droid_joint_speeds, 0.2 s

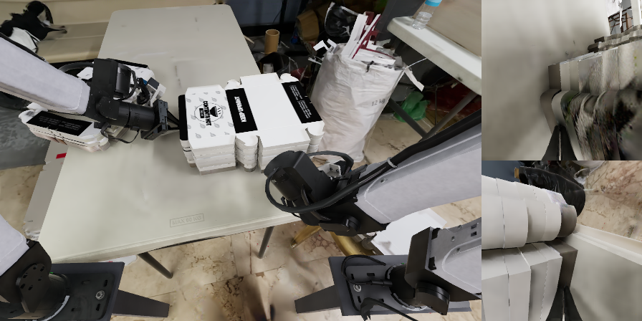R joints 56 91 19 19 43 115, 254 -139 17, 81 1 -58, -56 -27 -79, 0. L joints -10 109 51 6 39 -25, 390 136 31, 37 -69 -62, -15 -70 70, 0. Camera -44 -9 460, 59 -3 -81, -3 -100 2

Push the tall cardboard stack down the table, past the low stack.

[0.01, 0.02, -0.01, 0.05, 0.02, 0.00, 1.00, 0.00, 0.00, -0.01, 0.03, 0.01, 0.00, 1.00]
